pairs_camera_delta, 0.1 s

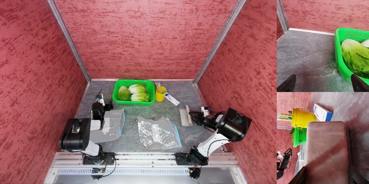R 427 190 904, -65 -27 71, 47 60 65, 65. L -269 74 912, -2 -56 83, 99 -11 -5, 93. Camera 882, 1 -63 -78

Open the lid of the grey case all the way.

R: position x=+1 y=-2 z=-1 rotation rx=+0.2 ry=+0.4 rz=-0.1 grip=-41 | L: position x=+0 y=+0 z=+0
